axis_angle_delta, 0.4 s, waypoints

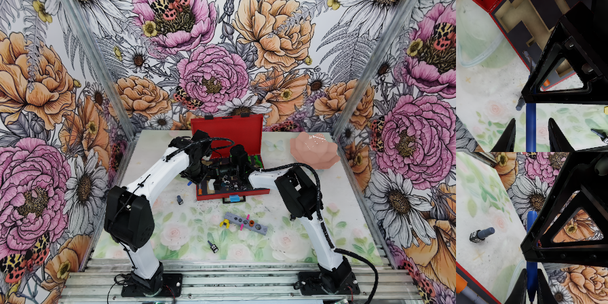R 372 160 138, -13 98 -11, 41 16 90, 11. L 342 177 164, 24 7 -97, -50 -84 -18, 34. Camera -137 54 881, 65 -1 -76, -1 -100 1

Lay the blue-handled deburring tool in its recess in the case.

right position: 0.0 0.0 0.1; rotation: 0.60 -0.80 0.00 0.4; gripper: 0.0
left position: 0.3 0.1 -0.7; rotation: 0.06 -0.83 0.55 0.9; gripper: 3.4
